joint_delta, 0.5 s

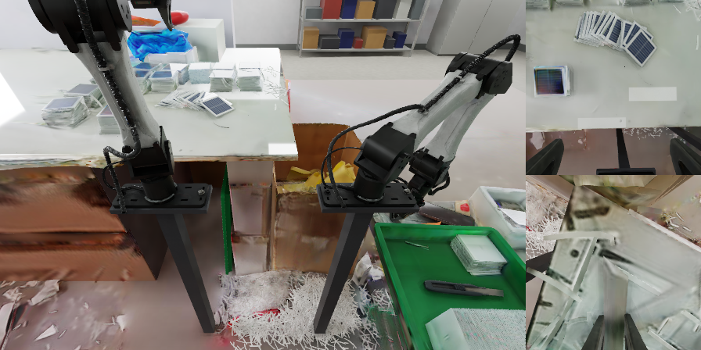R joints -58 154 53 12 -8 -85, 163 -449 532, 12 6 -99, 46 -89 0, 18. L joints 12 78 97 -84 7 11, 276 270 1091, 45 -2 -89, -1 -100 2, 94. Camera -413 4 1205, 77 0 -64, 0 -100 0

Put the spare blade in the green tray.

R500379444433500505482
